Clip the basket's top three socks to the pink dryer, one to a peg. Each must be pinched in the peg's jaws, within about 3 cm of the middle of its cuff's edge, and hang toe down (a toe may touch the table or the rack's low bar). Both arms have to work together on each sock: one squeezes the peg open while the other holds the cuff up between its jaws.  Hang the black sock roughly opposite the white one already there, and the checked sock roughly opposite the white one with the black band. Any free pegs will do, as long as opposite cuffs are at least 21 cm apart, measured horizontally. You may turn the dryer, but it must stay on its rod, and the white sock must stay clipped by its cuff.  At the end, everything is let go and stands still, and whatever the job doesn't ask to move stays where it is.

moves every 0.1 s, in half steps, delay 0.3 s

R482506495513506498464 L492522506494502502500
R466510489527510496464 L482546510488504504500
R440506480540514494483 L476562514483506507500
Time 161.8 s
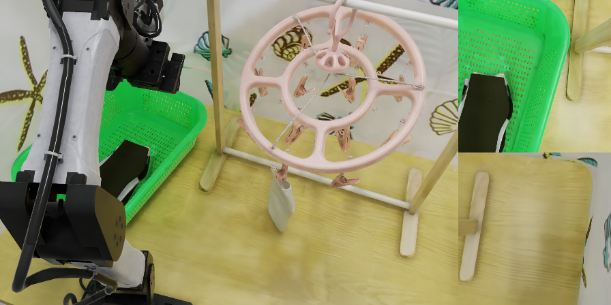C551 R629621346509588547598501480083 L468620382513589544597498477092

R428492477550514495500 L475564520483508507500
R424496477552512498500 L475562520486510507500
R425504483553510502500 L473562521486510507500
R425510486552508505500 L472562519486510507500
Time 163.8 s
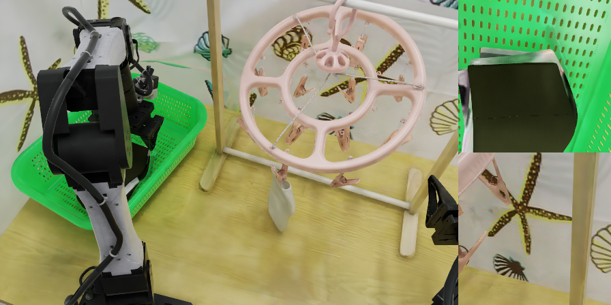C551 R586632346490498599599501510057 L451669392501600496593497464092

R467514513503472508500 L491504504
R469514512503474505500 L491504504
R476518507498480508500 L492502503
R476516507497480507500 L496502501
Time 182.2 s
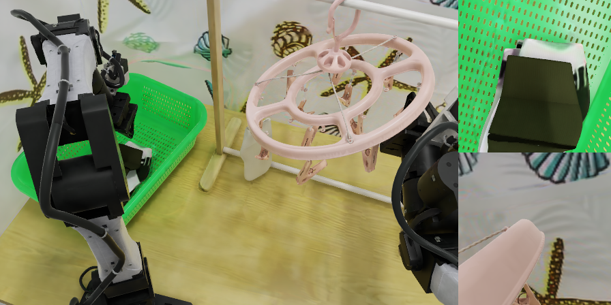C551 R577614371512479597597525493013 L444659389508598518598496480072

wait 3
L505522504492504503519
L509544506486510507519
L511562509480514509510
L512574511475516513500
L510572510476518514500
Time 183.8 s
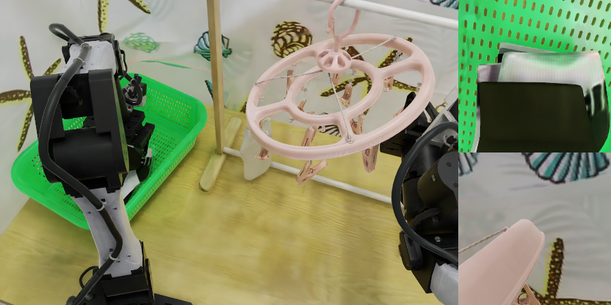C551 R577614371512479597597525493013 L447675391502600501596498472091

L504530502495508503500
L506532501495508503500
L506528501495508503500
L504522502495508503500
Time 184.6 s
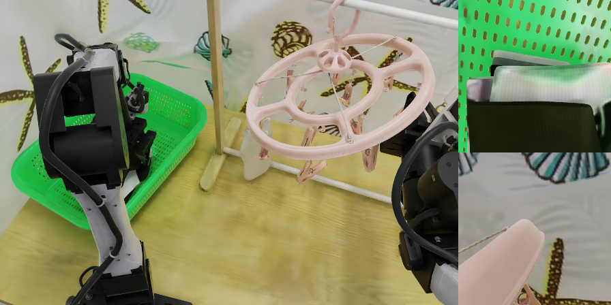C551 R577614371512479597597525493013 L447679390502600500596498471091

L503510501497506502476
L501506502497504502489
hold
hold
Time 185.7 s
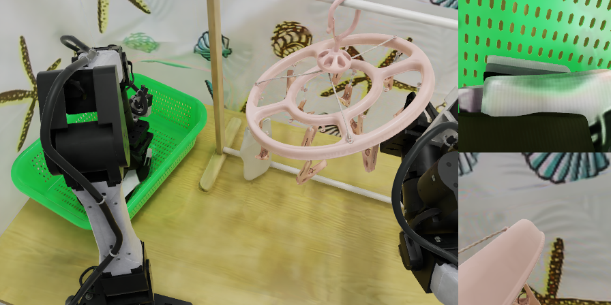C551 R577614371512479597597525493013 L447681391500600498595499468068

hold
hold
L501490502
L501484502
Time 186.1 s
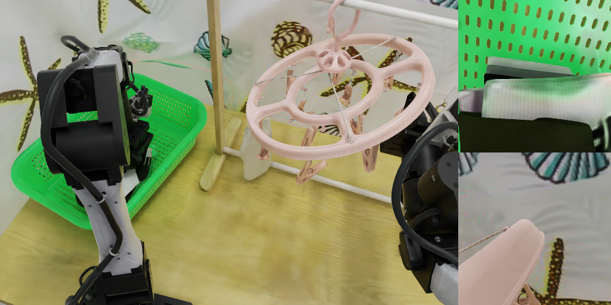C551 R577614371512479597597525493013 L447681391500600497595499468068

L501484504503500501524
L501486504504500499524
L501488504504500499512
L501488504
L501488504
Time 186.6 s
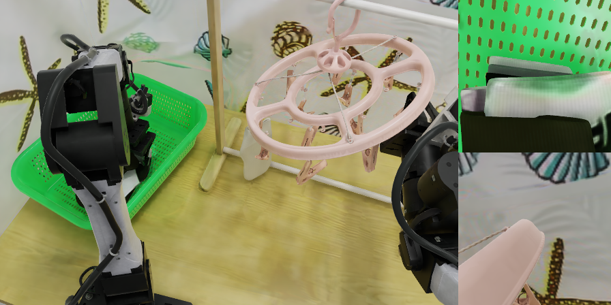C551 R577614371512479597597525493013 L447681391500600497595499468090

L501488504
L501488504
L499488503
L499496503
L498504504
L498506504
L499506498
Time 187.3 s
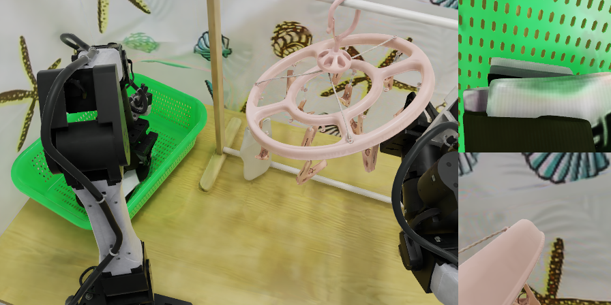C551 R577614371512479597597525493013 L447681391500600498595500468091

L499506498
L499506498
L499506498
L499506498
L498506497
L499506496
L501506494
L501504494
L501502497
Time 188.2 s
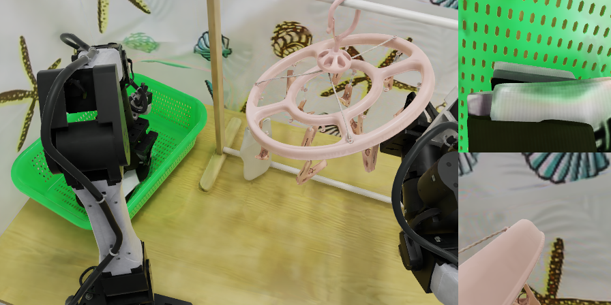C551 R577614371512479597597525493013 L447681392499600499595500468091

hold
hold
hold
L499506498496502498500
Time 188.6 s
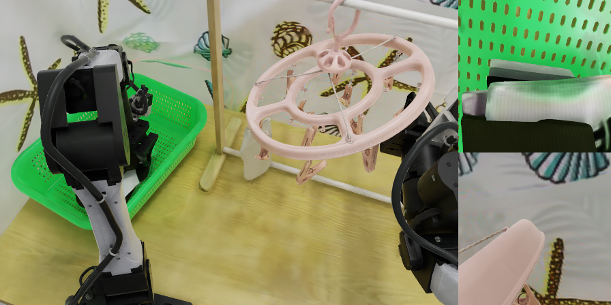C551 R577614371512479597597525493013 L447681391500600498595500467091

L501512497494502495500
L501514497491504494500
L501514497493502493500
L500512500494500495500
L501508502495500493500
L500508500494498495500
L501508502497498495476
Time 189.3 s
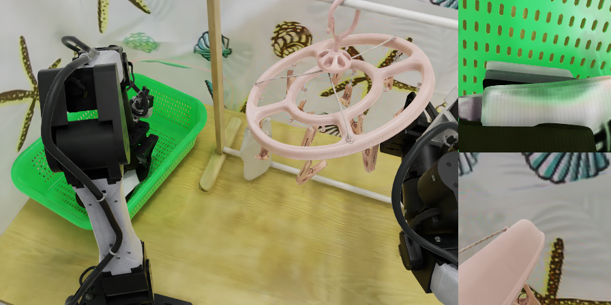C551 R577614371512479597597525493013 L447682391500600497594499465091

L499504506498498497476
L499498506501500497488
L499498506502500499489
L499498503500500500489
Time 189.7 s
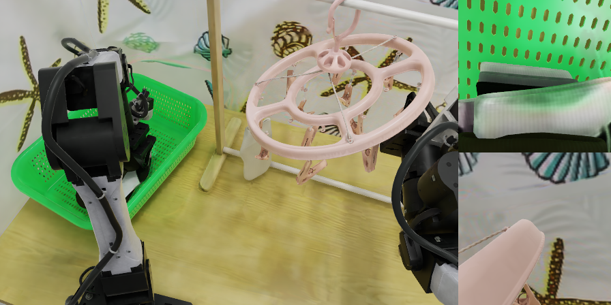C551 R577614371512479597597525493013 L447683391502600495594497466079

hold
hold
hold
hold
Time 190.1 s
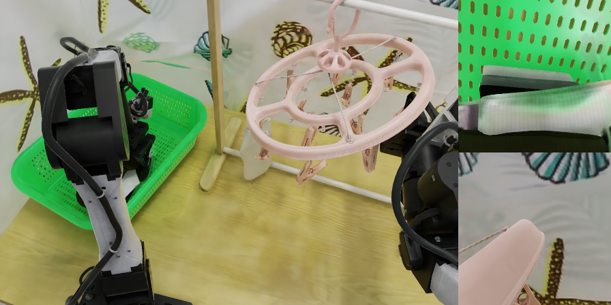C551 R577614371512479597597525493013 L447683392502600495594496466079

hold
R489500488 L496472491509492496504
R480500478499498498500 L490444482518486490500
R476504473498498497500 L489428476524482489500
R478502464498498494500 L491416472530480487500
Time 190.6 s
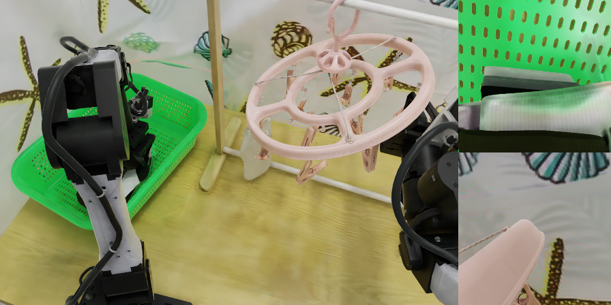C551 R576615371512480597597525494013 L447682391503600496594496467079

R479512463495498493500 L497420468529478485500
R482518466495500493500 L501432466523480484500
R478524464494500492500 L501430470527480483500
R474530462493500490500 L502428472532478483500
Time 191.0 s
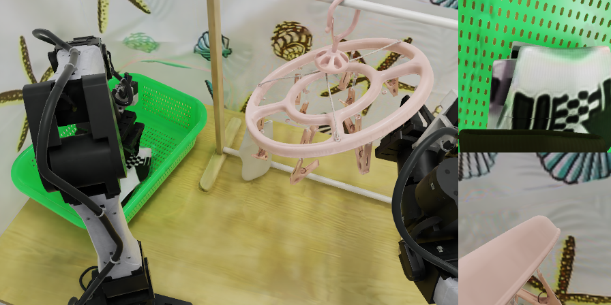C551 R572612366508479597597524497013 L443668388508599513597495476079

R482530471493500490500 L506444477526482485500
R482528474493502490500 L507440478527482483500
R476532473492502491500 L507438478529482482500
R479532476492500491500 L505444479526484485500
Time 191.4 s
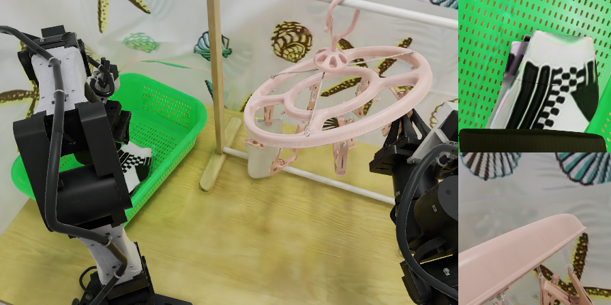C551 R567612359505478597598522500013 L441656385511595529599493485079

R479532476492502491500 L512436479531486486500
R473532475493502490500 L515430480536486485500
R476532480493504490500 L515442483530490487500
R477532484492506488500 L532442483534496486500
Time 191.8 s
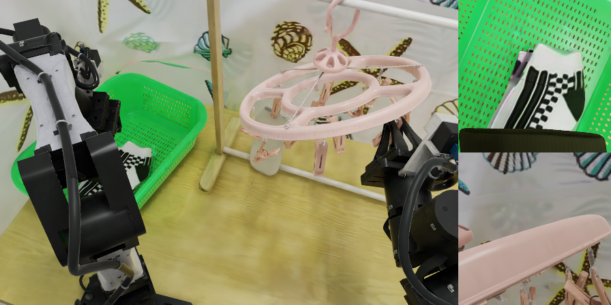C551 R562612355500479598598520504013 L440646382513589545599490492079

R470530482492506488500 L545444484540502484500
R461530483492504488500 L566448479543510485500
R460536488491504487500 L583454479543518485500
R472540498490506485500 L572474484531518486500
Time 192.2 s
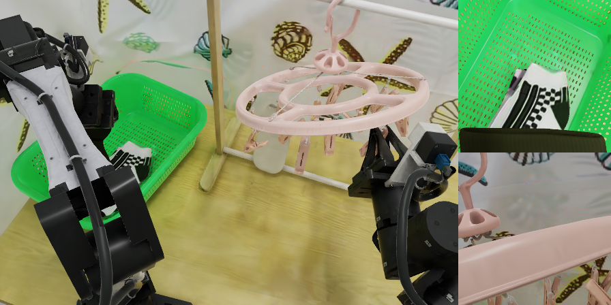C551 R555612351496480598598519508013 L443636380515577562599488492079

R471540500490506485500 L579490487524524486500
R462536502491504484500 L590498489524530486500
R467534501493502486500 L580502489518528488500
R462534504491502484500 L582500485520530486500
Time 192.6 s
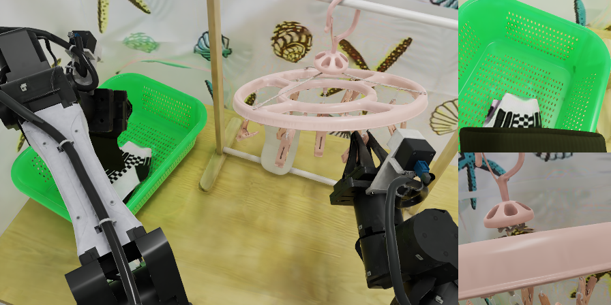C551 R548613350496481598598517508013 L453630377523564573597488480079

R456528503494500487500 L587500486521536488500
R463526503494500487500 L571504487514528488500
R461520507494498487500 L574504483514532488500
R459510511496498491500 L581502483517536486500
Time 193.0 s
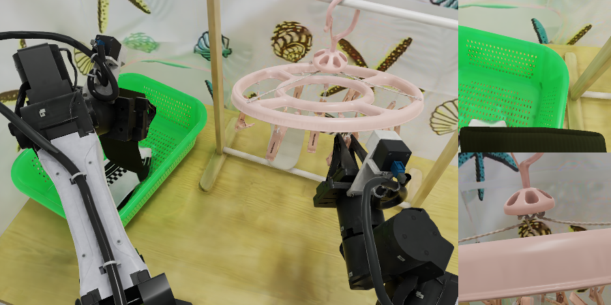C551 R542616350494483598599514508013 L464628376535554576593490465079

R446506517497496492500 L593502480520544486500
R444504521499494491500 L596504477519548485500
R445504526499492491500 L594510474516548484500
R446500527499492491500 L591514474516548484500
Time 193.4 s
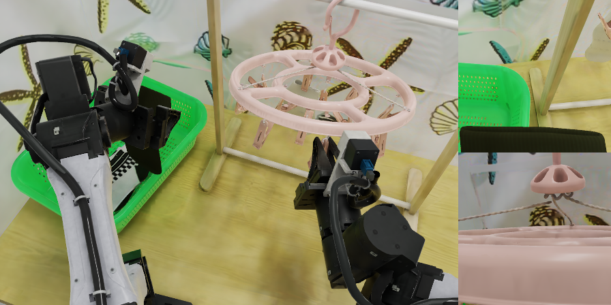C551 R534619353492487599599509510013 L477627375553543573583492444079

R452498529498490494500 L587522471516548484500
R458500527499490496500 L584532471513550484500
R468496527501492497500 L581544469511550485500
R470496528501492497500 L578552468511550485500
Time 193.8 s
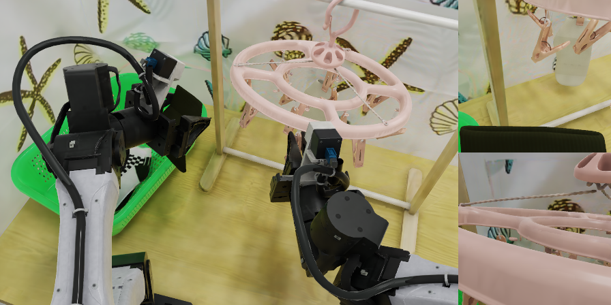C551 R526621357488490599599504512013 L489627374570532564568497427079

R479496519502494499500 L576564469509550484500
R488494511 L573570469507550485500
R493494505 L570568461501548487500
R496494505 L561560455499544491500
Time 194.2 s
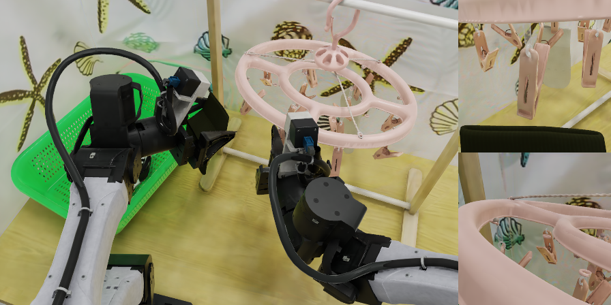C551 R522622361486491599599501514013 L503633373587518545544508411079

R496494505 L551546455497538492500
R498496504 L542536459498532494500
R498498504 L536530461497526495500
L530526462495522496500
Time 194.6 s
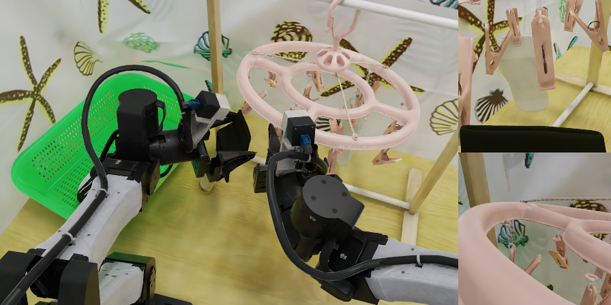C551 R522621362485491598599501515013 L511640370595513528527510404079

L523522467495518496500
L518522470496514498500
L518522470494514499500
L518520470494514499500
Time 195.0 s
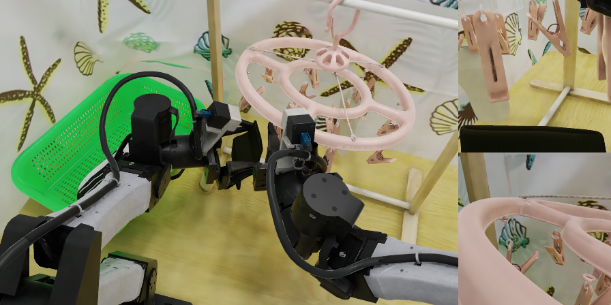C551 R521621362484491598599502516013 L516642367598511517516512402079

L517520471496514498500
L512518475496512498500
L509518477494508499500
L505516479494506499500
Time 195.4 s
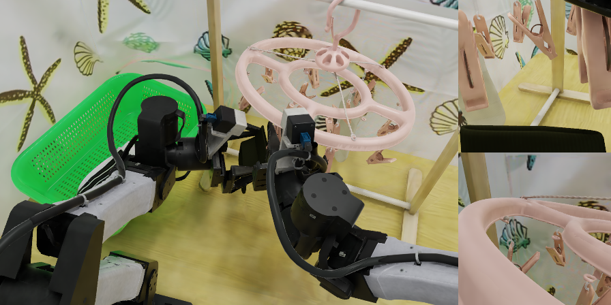C551 R521621362484490598599502516013 L519643365599510511510513401079

L504514481494504499500
L502514482493504500500
L502514482493504500500
L503508486
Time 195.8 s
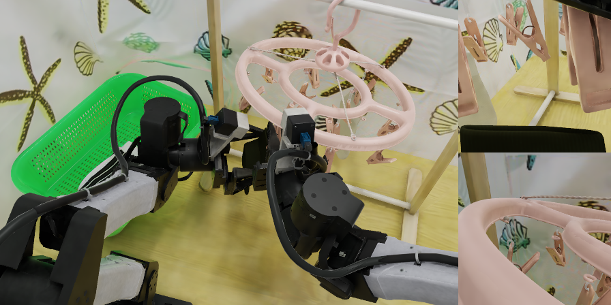C551 R521621362484490598599502516013 L520643365599509510509513401079

L502504489
L501498494
hold
hold
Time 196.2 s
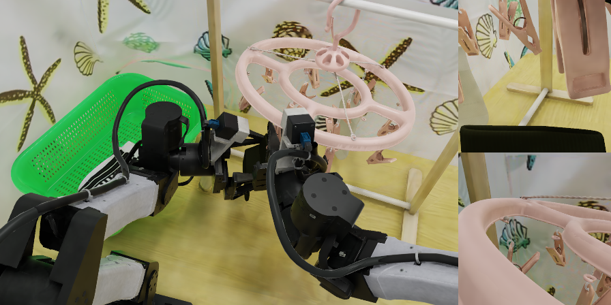C551 R521621362484490598599502516013 L520645363599510508507509401079

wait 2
L502496496
L506494491
L508494490
L509496492
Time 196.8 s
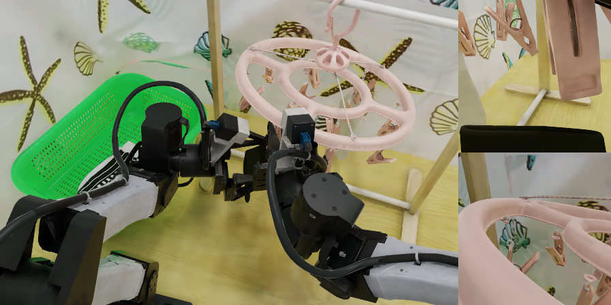C551 R521621362484490598599502516013 L520645362599509508507510401079

L506502498
L501506504497494502500
L500508510495492503500
L500510510495494503500
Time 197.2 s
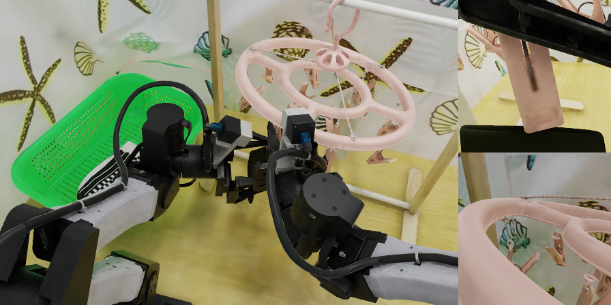C551 R521621362484490598599502516013 L522642359600508504504512401079

L500508510497494502500
L500508510497494502500
L498506508497494502500
L499506506
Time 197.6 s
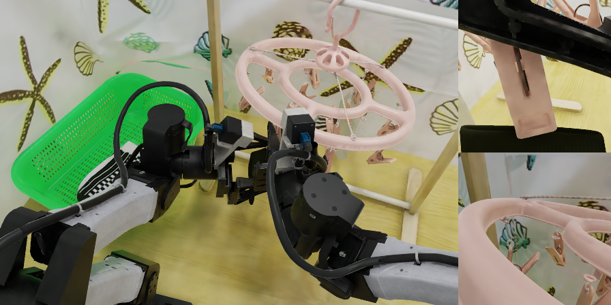C551 R521621362484490598599502516013 L522643359600508505504511401079

L499504503
hold
hold
hold
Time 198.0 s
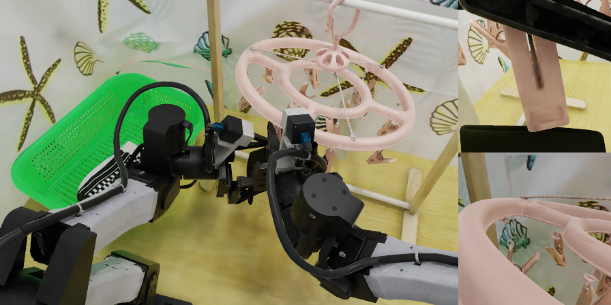C551 R521621362484490598599502516013 L522643360599510508507510401079

hold
L497494499
L493488500
L494486502
L495476503506502498500
